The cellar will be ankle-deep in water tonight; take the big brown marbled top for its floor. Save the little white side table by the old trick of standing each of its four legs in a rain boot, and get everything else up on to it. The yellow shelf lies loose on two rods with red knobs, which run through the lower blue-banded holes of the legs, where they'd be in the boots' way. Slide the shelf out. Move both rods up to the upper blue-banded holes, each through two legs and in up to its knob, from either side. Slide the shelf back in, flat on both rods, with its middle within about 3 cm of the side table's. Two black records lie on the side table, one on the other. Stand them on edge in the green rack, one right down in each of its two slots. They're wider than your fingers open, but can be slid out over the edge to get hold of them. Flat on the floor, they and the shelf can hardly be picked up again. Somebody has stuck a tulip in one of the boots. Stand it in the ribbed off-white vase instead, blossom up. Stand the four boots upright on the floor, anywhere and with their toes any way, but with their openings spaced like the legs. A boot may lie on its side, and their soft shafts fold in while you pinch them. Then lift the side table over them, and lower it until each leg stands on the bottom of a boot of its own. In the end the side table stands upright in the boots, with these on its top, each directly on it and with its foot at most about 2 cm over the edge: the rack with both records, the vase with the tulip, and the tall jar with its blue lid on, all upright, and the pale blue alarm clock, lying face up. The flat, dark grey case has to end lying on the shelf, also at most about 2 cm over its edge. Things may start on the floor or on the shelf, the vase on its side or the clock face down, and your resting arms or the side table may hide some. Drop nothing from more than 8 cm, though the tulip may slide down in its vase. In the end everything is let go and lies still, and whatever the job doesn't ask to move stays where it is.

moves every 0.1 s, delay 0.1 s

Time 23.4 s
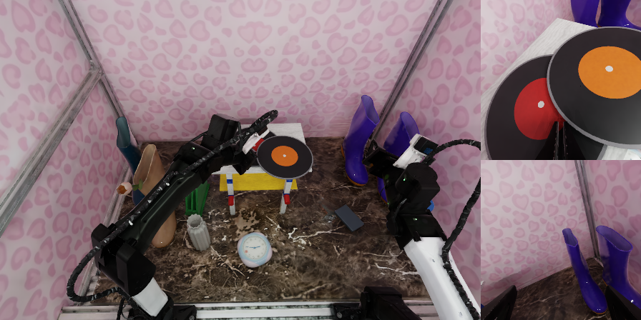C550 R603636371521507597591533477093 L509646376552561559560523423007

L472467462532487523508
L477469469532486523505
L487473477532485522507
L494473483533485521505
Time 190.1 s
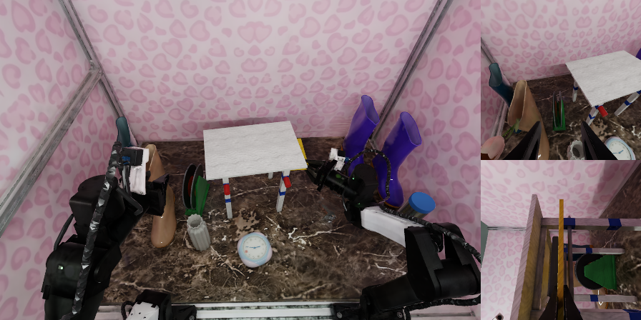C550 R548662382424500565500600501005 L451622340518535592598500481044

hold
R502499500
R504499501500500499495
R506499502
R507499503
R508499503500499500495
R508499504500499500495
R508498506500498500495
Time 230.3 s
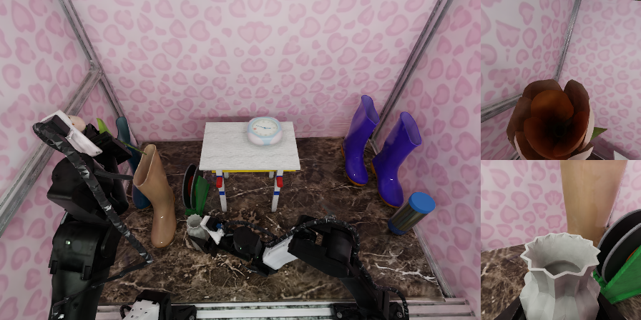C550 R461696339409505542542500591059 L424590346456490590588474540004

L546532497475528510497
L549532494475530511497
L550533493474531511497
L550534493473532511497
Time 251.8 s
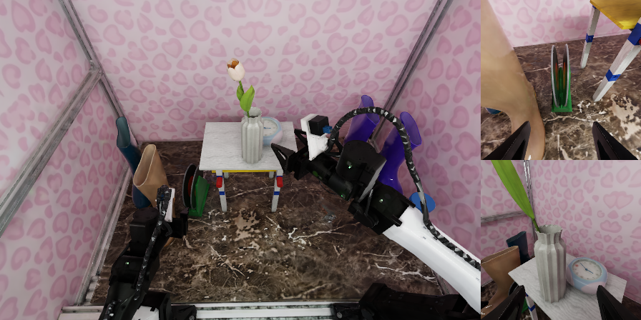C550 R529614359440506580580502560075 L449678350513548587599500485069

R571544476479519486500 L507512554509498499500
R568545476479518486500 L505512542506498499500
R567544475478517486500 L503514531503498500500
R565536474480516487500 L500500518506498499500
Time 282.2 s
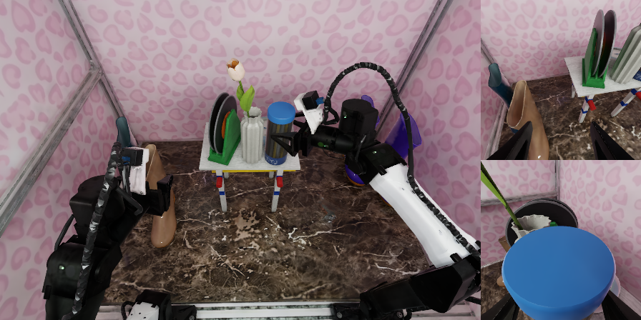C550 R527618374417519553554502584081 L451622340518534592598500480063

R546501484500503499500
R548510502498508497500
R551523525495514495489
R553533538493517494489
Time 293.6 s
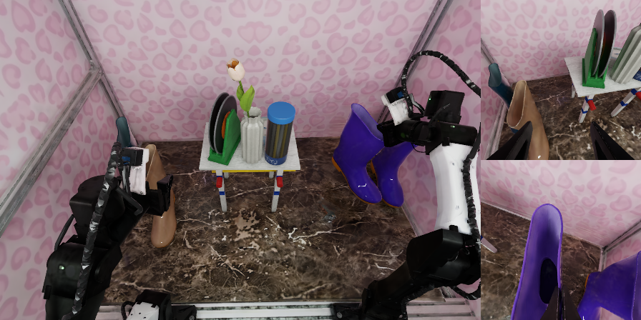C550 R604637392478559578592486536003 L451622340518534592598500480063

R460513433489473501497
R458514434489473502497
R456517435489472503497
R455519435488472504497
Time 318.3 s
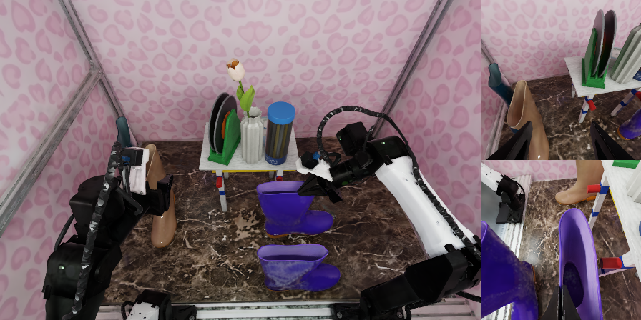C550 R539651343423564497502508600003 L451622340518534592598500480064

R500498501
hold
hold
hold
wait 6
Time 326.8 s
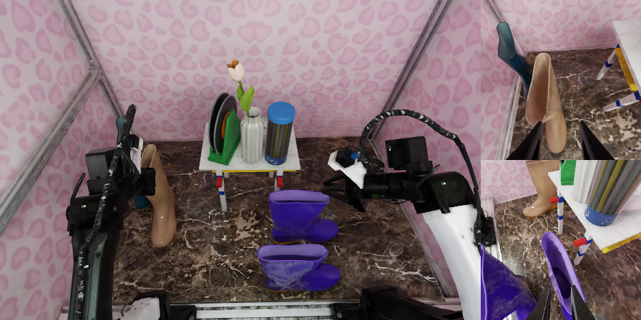C550 R553637339426555539546499589021 L433643358499563578600502499038

R542481517506544507500 L464529526484490506492
R545480517506545508500 L471522521487492505492
R548479517507546508500 L477518516489494504495
R548478515508546508500 L486508507494496503500
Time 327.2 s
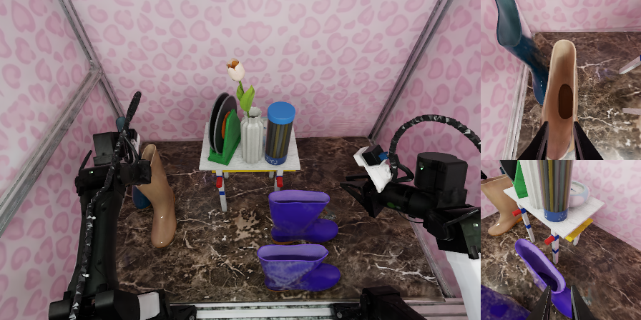C550 R565631339445548569577497564021 L424653367491575565600505507026

R547476512510544508500 L491501501497498503500
R535480510509534506500 L495498497499498502500
R525483508508525505500 L496497497
R516488508506516504500 L496497497
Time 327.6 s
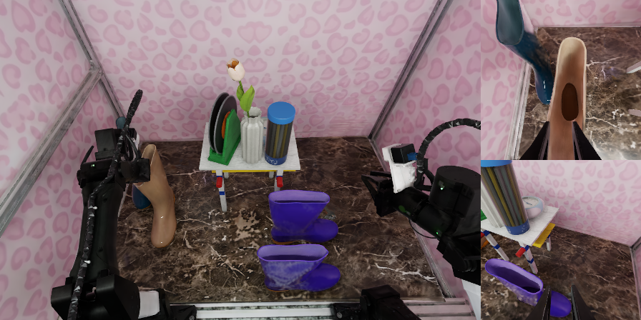C550 R575625339470540587594499533021 L422655369489577562599506509025

R511490508506511503500 L496497497
R508491507505508502500 L497497497
R505491506505505502500 L498499498
R504492506505504502500
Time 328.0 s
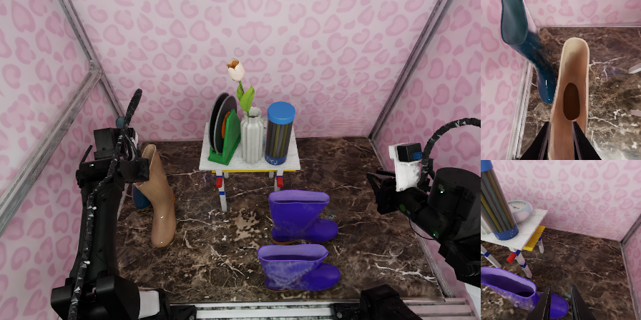C550 R578624340477539589597500525021 L421655369488577562599507510025

R503492506505503501500
R502493505505503501500
R501496504503502501500
R500498502
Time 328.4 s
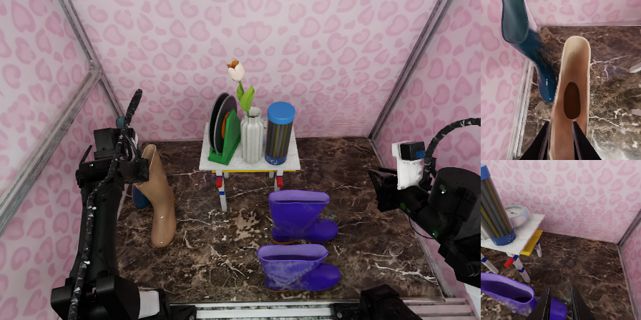C550 R578622341479535591598500522021 L421655368487578562599508511025

hold
hold
hold
hold
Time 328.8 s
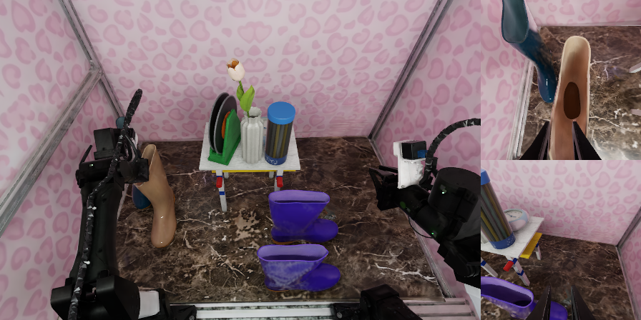C550 R579622341480534592598500521021 L421655368487578562599508510025

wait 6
L499501501499508500500
L498503502499514500500
L494504502498514500500
L493507503498512499500
L498507503498509498500
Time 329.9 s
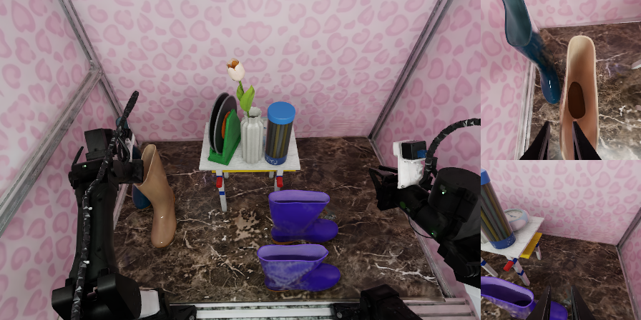C550 R579622341480534592598500521021 L417654368490578562599510504025

L502506503498507498500
L505512504496505498500
L504520505494503498500
L503527506492502498500
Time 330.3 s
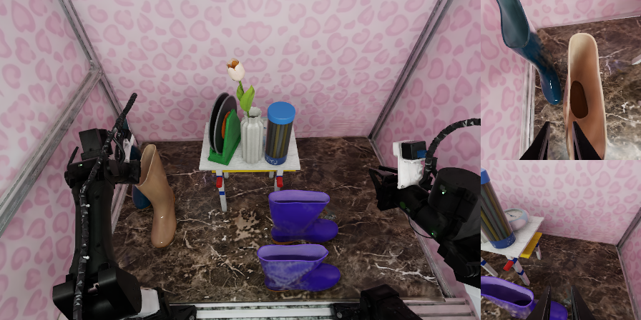C550 R579622341480534592598500521021 L416656369493578562599510499025

L504531505490502497500
L503533504490501497500
L505534504489501497500
L505527502492501498500
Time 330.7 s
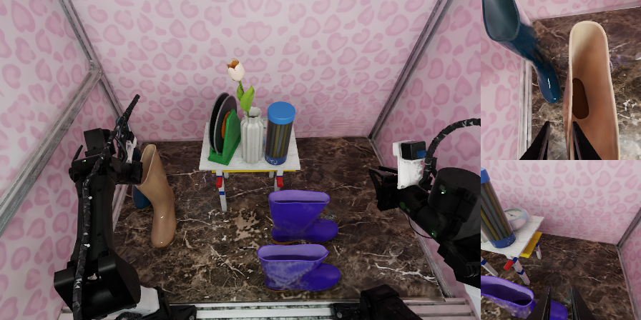C550 R579622341480535592598500521021 L416662371494582557600508498025

L505520500494501498500
L504514498496501499476
L504511499497501499476
L503511499497501499491
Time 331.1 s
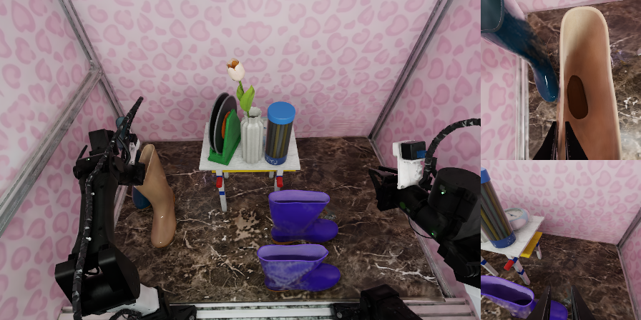C550 R578622341480535592598500522021 L416665371496584554600507497007

L501511498496501500500
L501511498496500500500
L501511498496500500500
L501511498496500499496
L501510498497500499496
L500510498497500499496
L500510498497500499496
L501510498496500499496
L501510498496500499496
L501510498496500499496
L500510498496500499496
L500510498496500499496
L501510498496500499496
L501510498496500499496
L500510498496500499496
L501510498496500499496
L502502495495500499496
L503494492493500498496
L503484492494500498496
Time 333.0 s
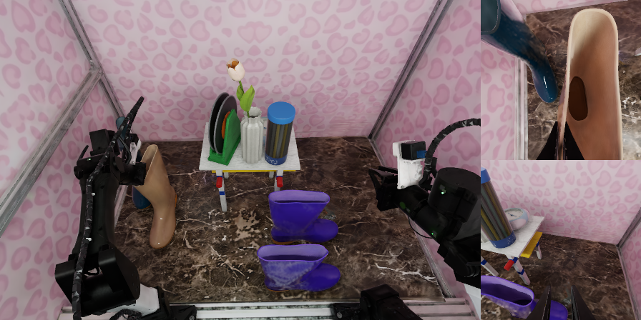C550 R578622341480535592598500522021 L417665371496584554600507496005

L503474491495500499496
L502464494499499500496
L501456499504500501496
L502460504507500500496
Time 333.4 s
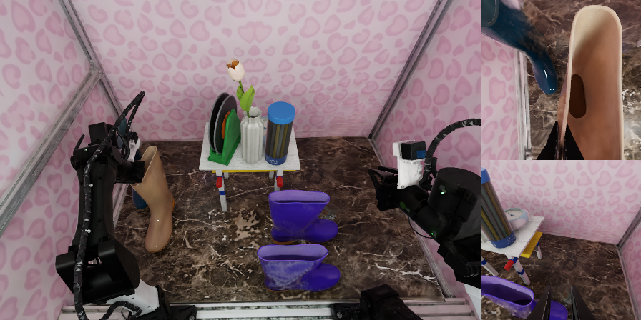C550 R578622341480535592598500522021 L416663369496589545600507496005

L503466507509501500496
L503473507509500499496
L503477506508500499496
L503476507509500499496
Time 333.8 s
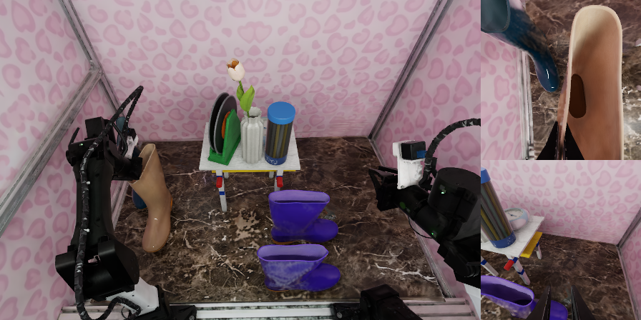C550 R578622341480535592598500522021 L416659369495590544600507496005

L503474508510500500496
L502476509510500500496
L503481507508500499496
L503487505506501499496
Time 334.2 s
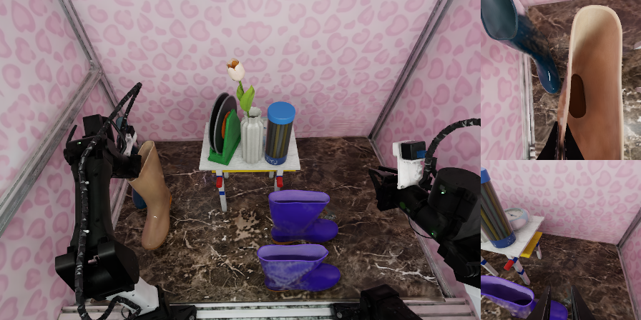C550 R578622341480535592598500522021 L416656370495588547600508496005

L503491503505501499496
L502493502504500499496
L501494501503500500496
L501496500
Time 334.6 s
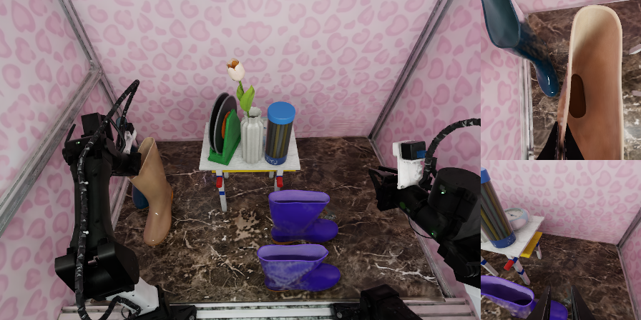C550 R578622341480535592598500522021 L417654371496587550600507496005

L500498500
hold
hold
hold
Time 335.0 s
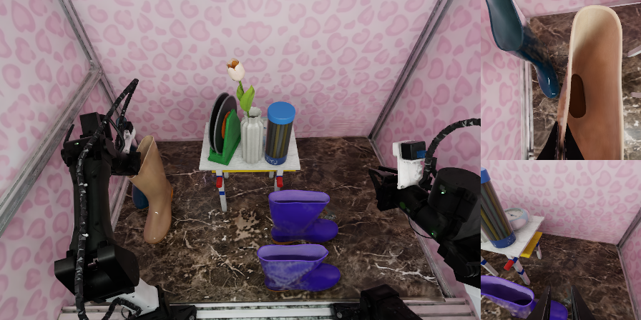C550 R578622341480535592598500522021 L417653371496586551600507496005

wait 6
L508497484497505500496
L516493468495510499496
L525485451495515499496
L532479438495518498496
L537478436496521498496
L540480439497523498496
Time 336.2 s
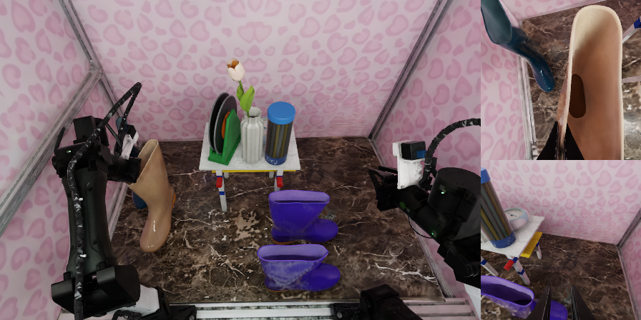C550 R578622341480535592598500522021 L423647359501585552598508484005

L545485446500526499496
L549488452502528499496
L555493456504531498496
L556500460504533497496
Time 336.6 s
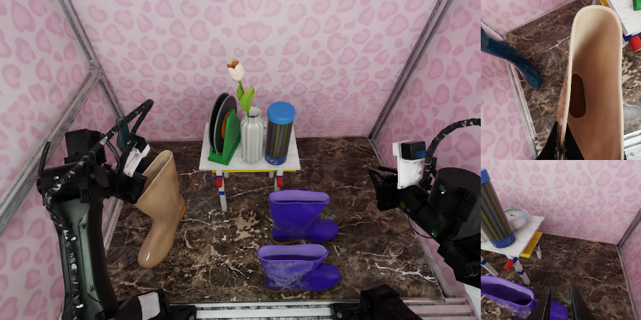C550 R578622341480535592598500522021 L436638343512582556592513462005

L555507461503534496496
L553508461503534495496
L550506459504534494496
L548504457504534493496
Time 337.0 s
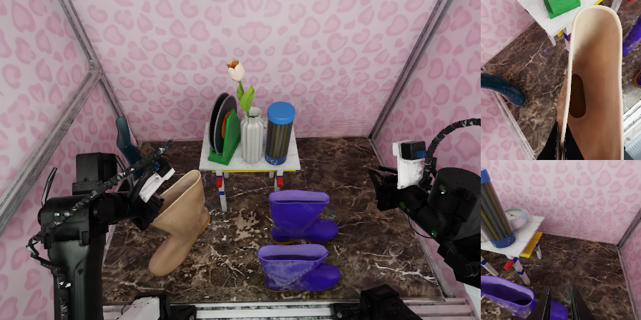C550 R578622341480535592598500522021 L452638330531578555575516435005

L543503458504533492496
L540504458503532491496
L536508463501531493496
L536511465500531496496
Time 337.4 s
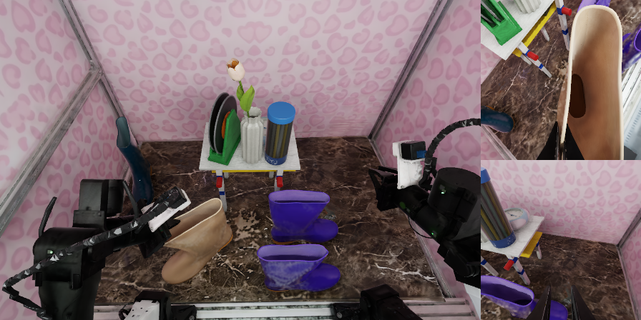C550 R578622341480535592598500522021 L464638316551571548552519417005

L533519478495530503496
L529527492491528509496
L522533513488521516496
L518538526487517520496
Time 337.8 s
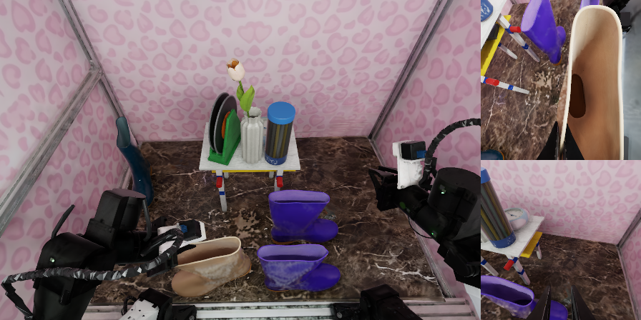C550 R578622341480535592598500522021 L474643305562574526520517404005

L513538524490512517496
L508535515493508511496
L503523505496505506496
L500512498497503503496
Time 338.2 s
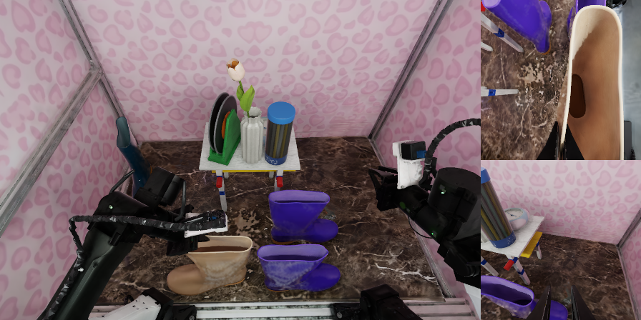C550 R578622341480535592598500522021 L479654314552585511507509401005

L500506497496502502496
L499507496496502502496
L499507495495502502496
L499507495495501502496
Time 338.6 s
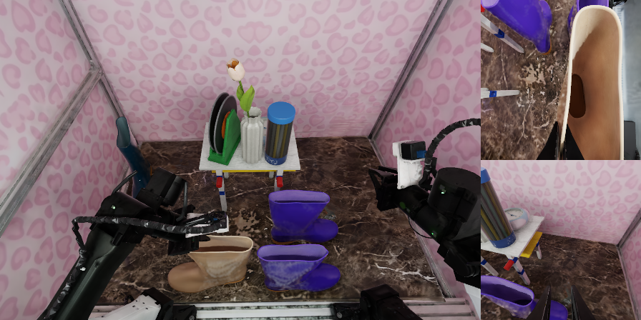C550 R578622341480535592598500522021 L479655314552585512506511401005

L498507495495501502496
L499507495495501502496
L499505496495501502496
L500503497496500501496
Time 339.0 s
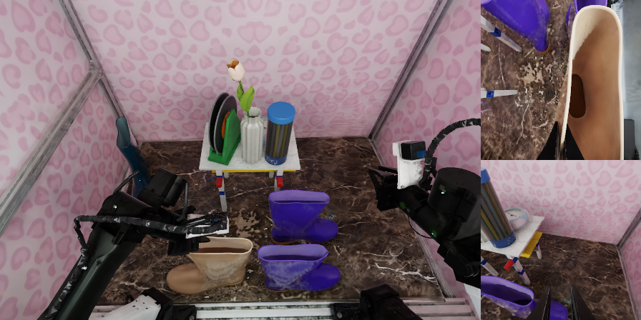C550 R578622341480535592598500522021 L479656314551586510505509401005

L500501497
L500499498
L500499498
hold
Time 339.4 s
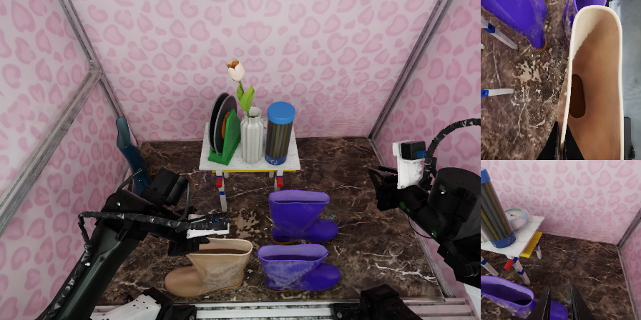C550 R578622341480535592598500522021 L479657313550586508504506400005

L501499498
L501499499
L500499499
hold
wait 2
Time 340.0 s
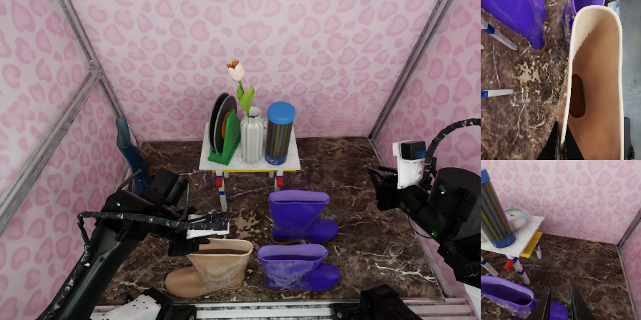C550 R578622341480535592598500522021 L479656313550586507504506400005

hold
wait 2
L501505503501502500496
L502511505502505499496
L502515505502504499496
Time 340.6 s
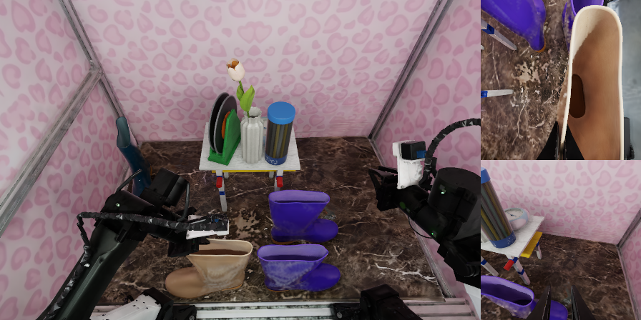C550 R578622341480535592598500522021 L479657313550586507503506400005

L502515507502503499496
L502512506503501499496
L503510506504501498496
L502509505503501499496
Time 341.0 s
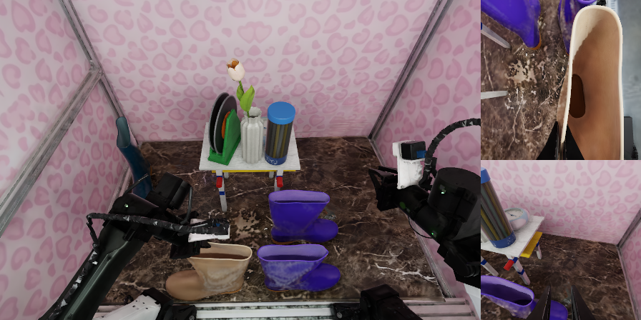C550 R578622341480535592598500522021 L479663313550587504501504400005

L501508503
L501505504
L501503504
L502503505
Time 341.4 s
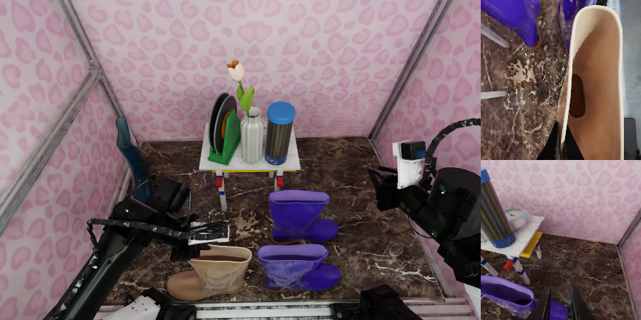C550 R578622341480535592598500522021 L478665312550586505501506400005

L502503505
L502503505
L502503506
L502503505
L502503505
L502503505
L502503505
L502502505
L502502505
L502502505
L502502505
L502502504
L502502504
L502502505
L502502505
L502502505
L501501504
L501502504
L501502504501500500518
L501502505501500500518
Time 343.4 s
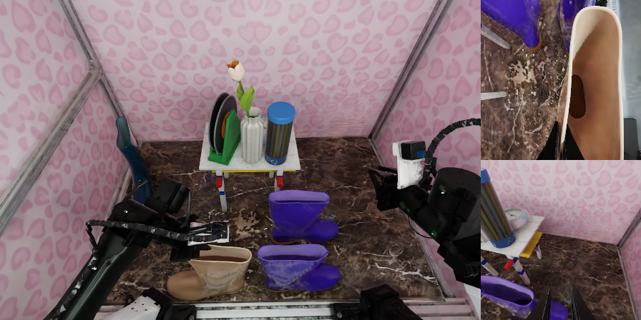C550 R578622341480535592598500522021 L479665312551586506501506400006

L500503503500499501514
L495502499499499503500
L494502496499499504500
L494502496499499504500
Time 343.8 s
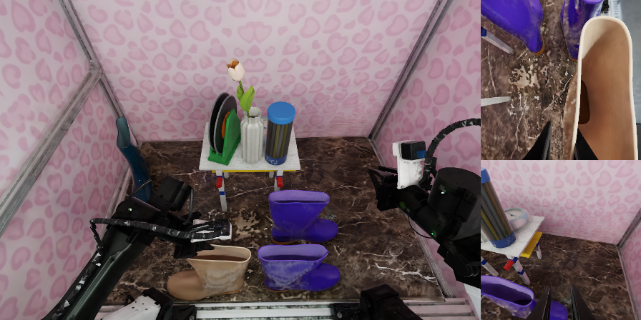C550 R578622341480535592598500522021 L481665314553584506500508400021

L494502496499499503500
L494501497499499503500
L494488494499501497500
L494475490498503491500
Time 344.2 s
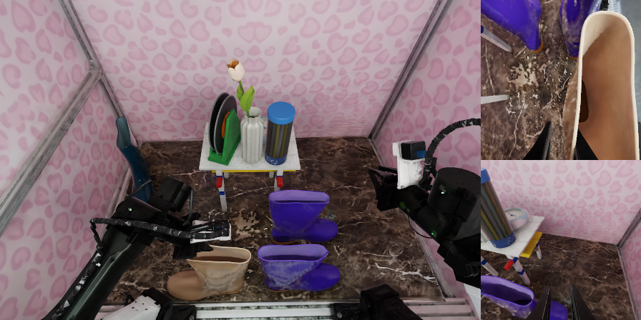C550 R578622341480535592598500522021 L480665314552585505500506400021

L492465500500500488500
L494463507502497487500
L491473533503487492500
L488483553502479497500
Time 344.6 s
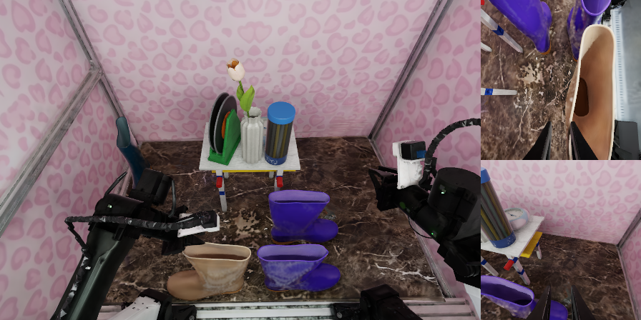C550 R578622341480535592598500522021 L475657316557581512508509401021

L483488568502474500500
L480491577502470502500
L473491579503468502500
L469490578505467502500
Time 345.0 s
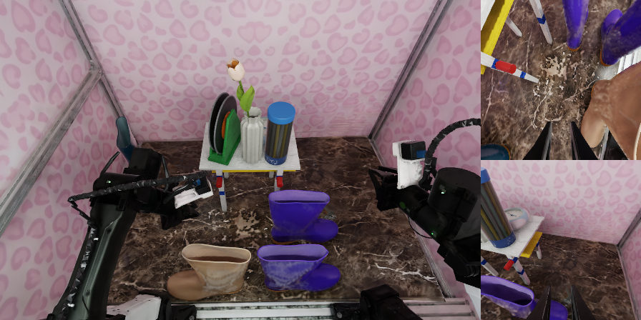C550 R578622341480535592598500522021 L469654336551582525533508406021

L463488576506466501500
L461490575506466501500
L456492574506466501500
L453492572507466500500
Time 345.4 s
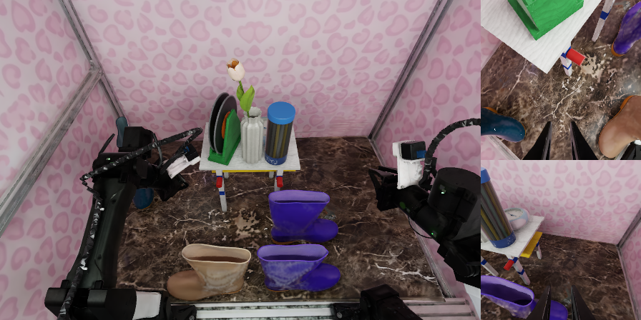C550 R578622341480535592598500522021 L457653357538583542562511422021

L448492570508466500500
L444492567508466500500
L441492564509466499500
L438493562510466499500
